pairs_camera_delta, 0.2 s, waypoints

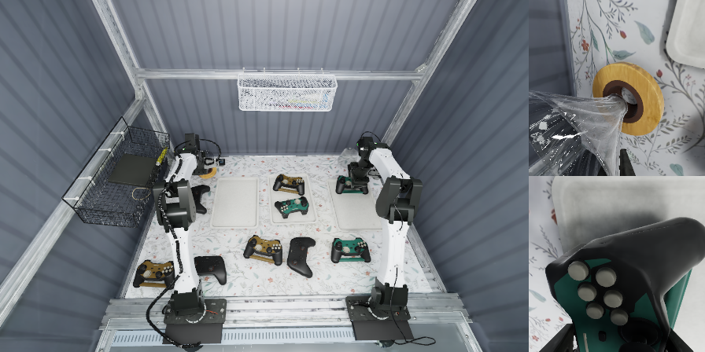R 419 25 1023, -1 51 86, -1 86 -51, 64. L -295 -46 1033, -6 11 99, 9 99 -10, 6. Camera 867, 0 -64 -77

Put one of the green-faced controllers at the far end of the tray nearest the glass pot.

R: position x=+0 y=+5 z=+16 rotation rx=+0.2 ry=+0.0 rz=+0.0 grip=-41 | L: position x=-1 y=+16 z=+18 rotation rx=-0.3 ry=-0.3 rz=-0.3 grip=-6
